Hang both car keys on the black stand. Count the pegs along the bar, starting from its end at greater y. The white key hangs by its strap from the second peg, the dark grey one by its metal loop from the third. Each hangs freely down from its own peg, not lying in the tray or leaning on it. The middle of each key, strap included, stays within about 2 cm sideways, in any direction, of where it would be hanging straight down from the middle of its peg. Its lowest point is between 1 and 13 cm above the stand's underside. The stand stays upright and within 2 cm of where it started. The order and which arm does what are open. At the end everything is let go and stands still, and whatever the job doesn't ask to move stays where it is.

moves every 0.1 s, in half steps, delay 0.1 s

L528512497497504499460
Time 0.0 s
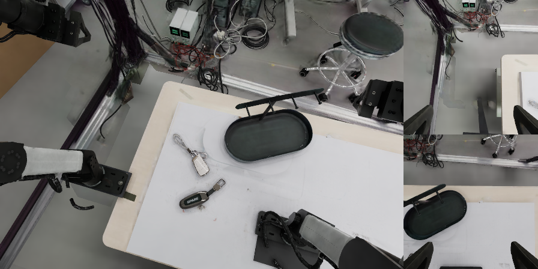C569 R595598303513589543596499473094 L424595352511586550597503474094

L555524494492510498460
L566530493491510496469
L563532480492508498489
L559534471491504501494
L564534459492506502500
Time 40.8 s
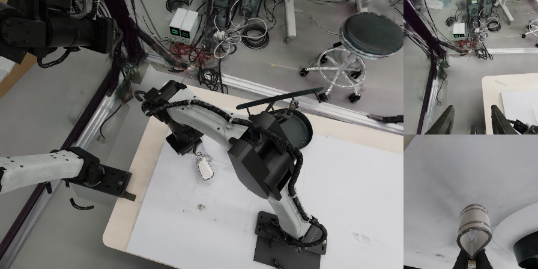C569 R497658298513598486580498560010 L449595353521570568595503468043

R575406504551516523491
R577412500553516522491
R578410501556514522491
R582406504557514524491
R584404507557514524491
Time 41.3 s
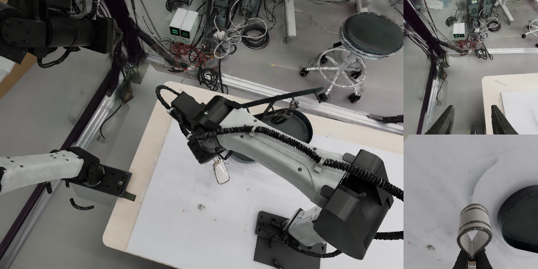C569 R509647294501600510584494554010 L449595353521570568595503468043

R587406512555516525491
R590414517552518524491
R592420521551518525491
R569438521539512518491
R568446524541510517491
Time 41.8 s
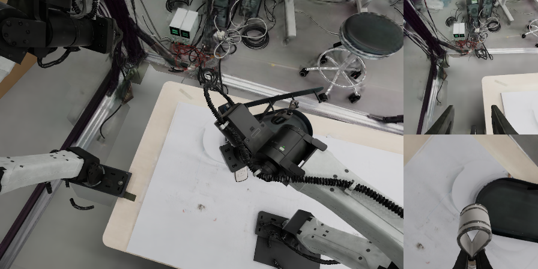C569 R526634293486591538591496542010 L449595353521570568595503468043

R569452526544510518491
R583462529547514520491
R581460533552514524491
R569470540554512523491
R555478539554506519491
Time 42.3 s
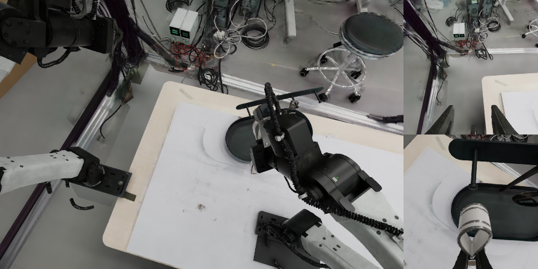C569 R541634296484581556596499529010 L449595353521570568595503468043

R535474537548502513491
R520470540544498511491
R512466539540496508491
R513468537536498506491
R510466531535498504491
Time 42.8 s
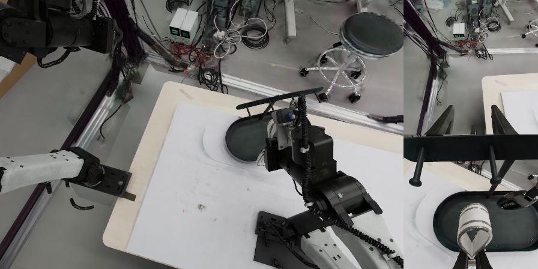C569 R549639300483571568597502522010 L449595353521570568595503468043

R509462530534498502491
R509462527533498504491
R511462526532500502491
R511464526532500502491
R511466526531500500491
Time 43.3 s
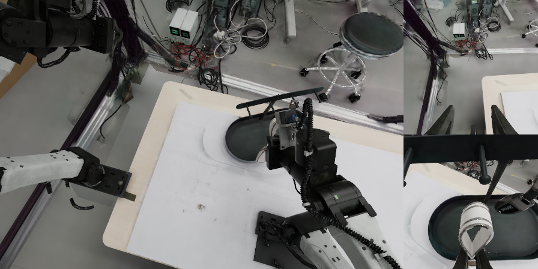C569 R550640302482566573598503522010 L449595353521570568595503468043

R510464524528500499491
R509460523527500498491
R508456521527500498491
R510456520524500497491
R510458517524500497491
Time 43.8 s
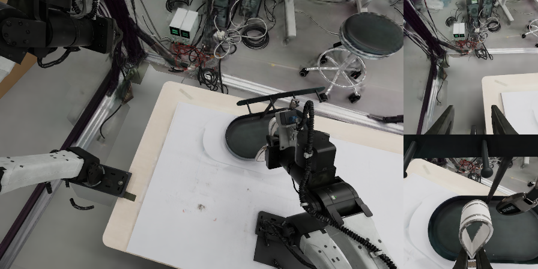C569 R550642303481564574598504522010 L449595353521570568595503468043

R510458517524500497491
R508458516522500498491
R505462516518500498491
R501472513513500499491
R501482506507500500491
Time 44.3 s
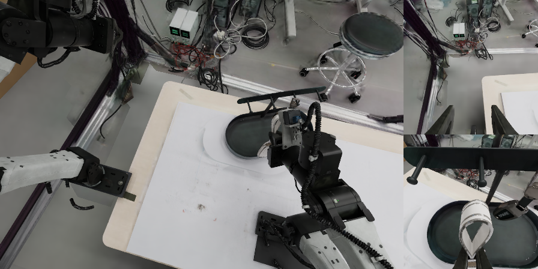C569 R551638305481558579597501523010 L449595353521570568595503468043

R502496499
R501504495
R501506495
R501506495
R500506496
R500506496
R500506496
R500506496
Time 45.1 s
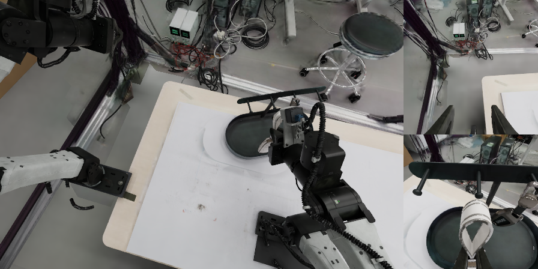C569 R551636306481555582597500523010 L449595353521570568595503468043

R500504496
hold
hold
hold
hold
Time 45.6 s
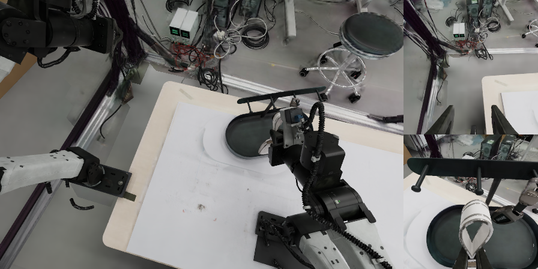C569 R551636305481556581597500523010 L449595353521570568595503468043

hold
R496496509503500501491
R494492518505498501491
R496492524505498501491
R496490528508498502491
R498490532510498501491
R496486533511498503491
R494486532511498503491
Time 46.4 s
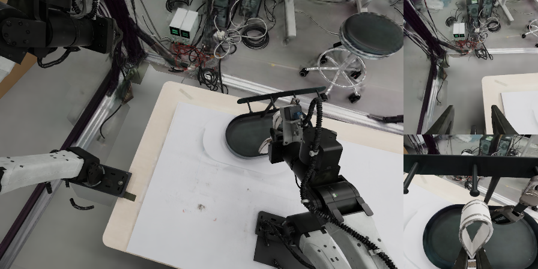C569 R552638307483558580598500521010 L449595353521570568595503468043

R493486530511498503491
R492484526513498502491
R492482526513498502491
R494482525511498503491
R494482525511498503491
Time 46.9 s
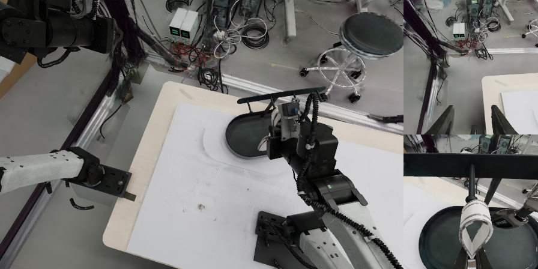C569 R552640310483559579598500521010 L449595353521570568595503468043

R493484523510498501491
R493484523510498501491
R494484520510498501491
R493482519510498501491
R494484518510498501491
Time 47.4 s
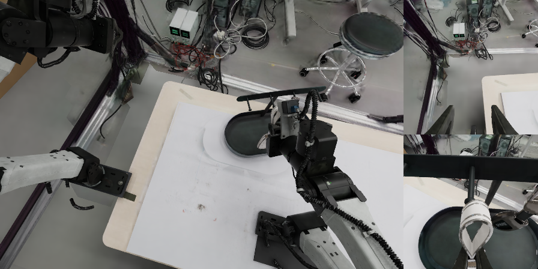C569 R552640312483559579598500521010 L449595353521570568595503468043

R495486515510498501491
R495488510507498500491
R495490508507498500491
R497494507
R499498503
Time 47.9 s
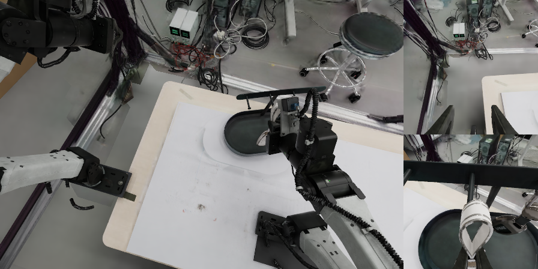C569 R551638313483557581598500521010 L449595353521570568595503468043

hold
R499504498
R501506497
R501506497
R501506497
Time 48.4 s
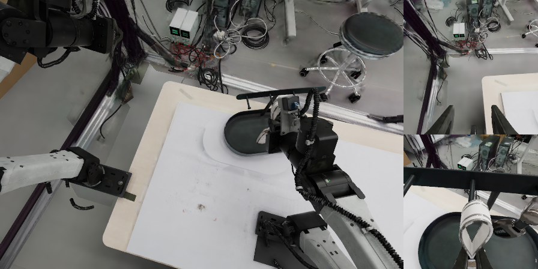C569 R551637314482555582598500521010 L449595353521570568595503468043

R501506497
R501506497
R501506497
R494506494497498499491
R490506492497496499491
R491506494
R493506493
R496506493
R496506493
R496506493
R497506495
R499506494
R499506494
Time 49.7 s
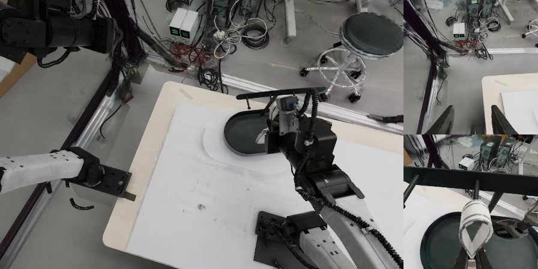C569 R550637314481555581597500522010 L449595353521570568595503468043

R500506496
R500506496
R501506495
R501506495
R502506496
R501506497
R501506497
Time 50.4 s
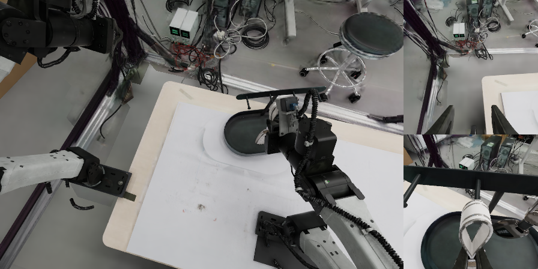C569 R550637314481555581597500523010 L449595353521570568595503468043

R502506499
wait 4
R499500503
R499502505
R498502508
R497500511
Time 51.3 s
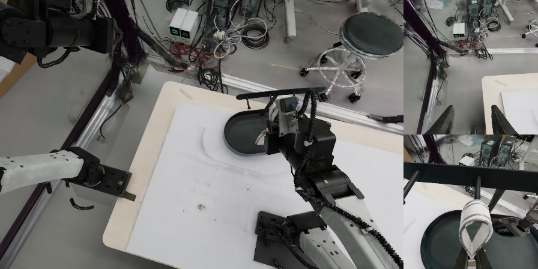C569 R550638313481556581597500523010 L449595353521570568595503468043

R497496511
R498492508
R496490509
R496490509
R496490509
R497490507
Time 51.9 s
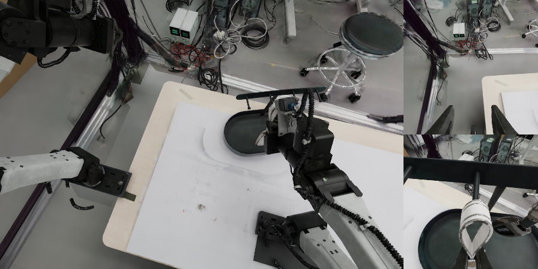C569 R550640314482557580598499522010 L449595353521570568595503468043

R497490507
R497490507
R496490505
R498490504
R498490504
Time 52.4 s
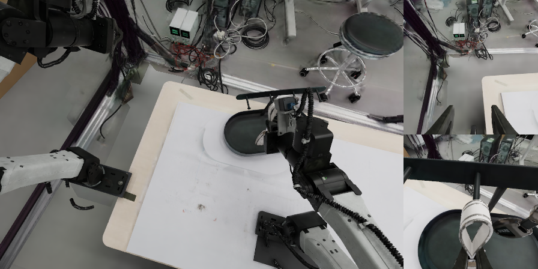C569 R550640314482557580597500522010 L449595353521570568595503468043

R498490504
R498490504
R498490504
R498490504
R499490503
R499490503
R499492503
R501496502
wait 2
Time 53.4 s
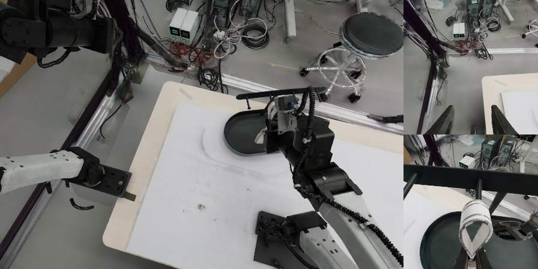C569 R550638315481556581597500523010 L449595353521570568595503468043

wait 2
R501496506
R499490514503502501491
R498492520
R497496523503500501491
R497502523
R496502524
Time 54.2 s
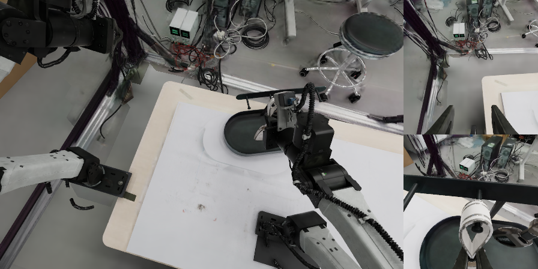C569 R549638317481555581597500523010 L449595353521570568595503468043

R496502524
R496502521
R498502515
R498506513
R500508512
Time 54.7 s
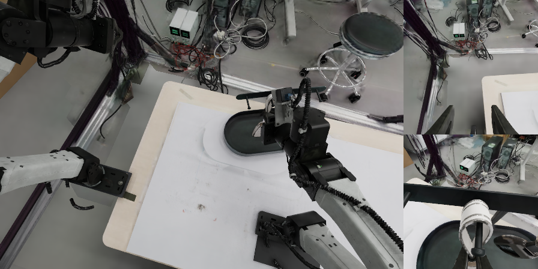C569 R548638320480555581597500523010 L449595353521570568595503468043

R501514506497500499491
R504516502
R503516501
R503516498
R503516498
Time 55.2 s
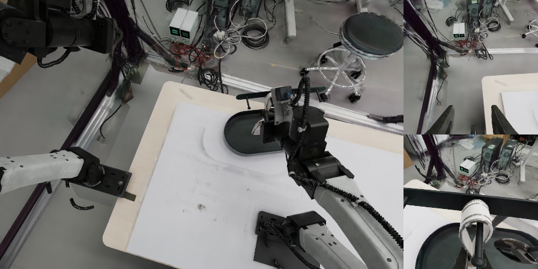C569 R548638322480554582597500523010 L449595353521570568595503468043

R503516498
R503516498
R503516498
R503516498
R502514496
R502510496
R501510495
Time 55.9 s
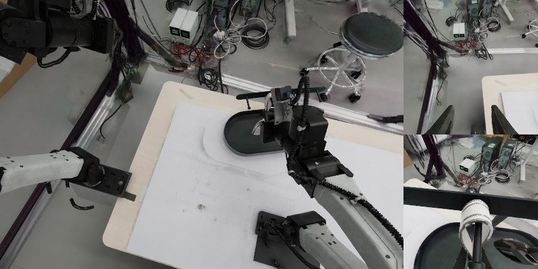C569 R548639322480555581597500523010 L449595353521570568595503468043

R500508496
R500508496
R500508496
R501508495
R502508496
R501508497
R501504497
R499504498
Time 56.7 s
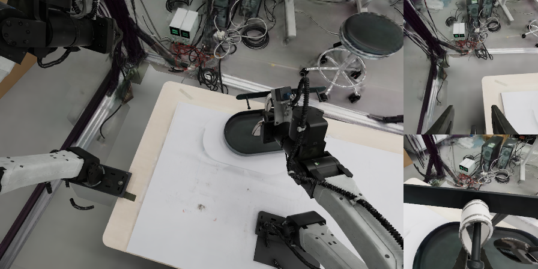C569 R549640322480555581597500523010 L449595353521570568595503468043

R499504498
R499504498
R499504498
R499504498
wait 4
R501502497497500499529
R501502497497500499529
R501502497499500498521
hold
hold
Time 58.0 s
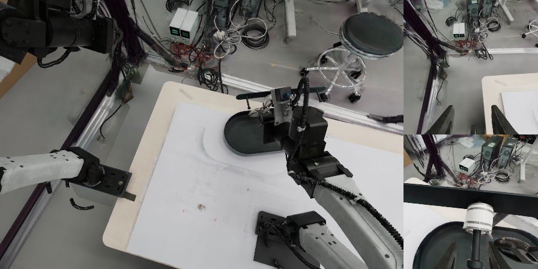C569 R549640322480555581597500523037 L449595353521570568595503468043

hold
R504500484
R505498466
R505492447
R504484437
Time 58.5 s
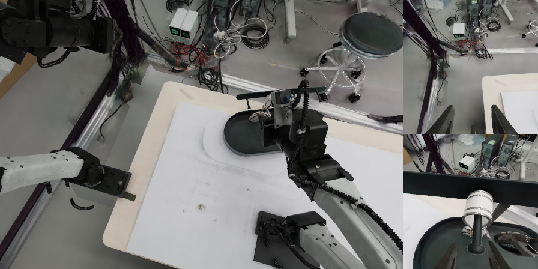C569 R549640317481556581597500523037 L449595353521570568595503468043

R487474445
R474472453
R462470469496506500500
R463456485497510502500
R462436507502514503500
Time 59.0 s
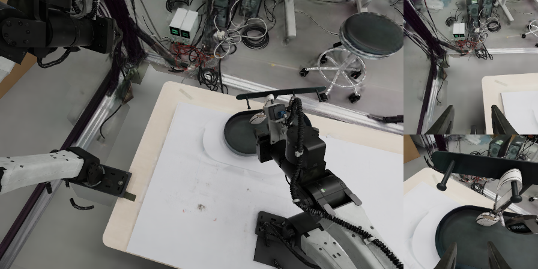C569 R541637307476558578595498530037 L449595353521570568595503468043

R463430520505516504500
R470442532505518504500
R481456538503518505500
R490460537506516506500
R493458535509514506500
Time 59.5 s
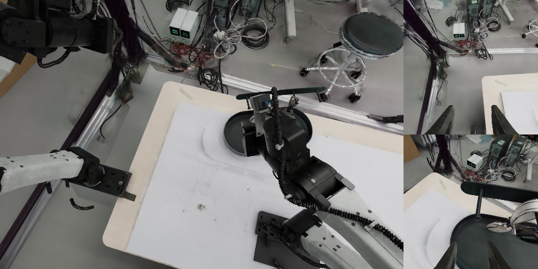C569 R534632311479559578596498528037 L449595353521570568595503468043

R493454535510510508500
R493456535510508508500
R493456535511508510500
R492458533512506509500
R494456536513506511500
